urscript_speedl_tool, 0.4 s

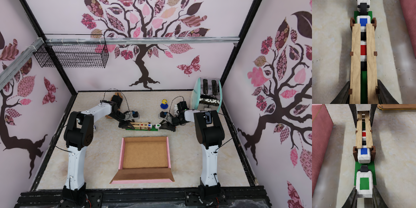R 35 848 545, -84 55 3, 5 1 100, 23. L -146 851 553, 64 77 -2, -4 0 -100, 39. Camera 879, 0 76 65, 100 0 0

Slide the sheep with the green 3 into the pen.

speedl(in_tool([-0.016, -0.002, 0.008, -0.01, -0.02, 0.02]), a=5) # right
rq_move(227) # right
speedl(in_tool([0.000, 0.000, 0.000, 0.00, 0.00, 0.00]), a=5) # left
rq_move(200) # left
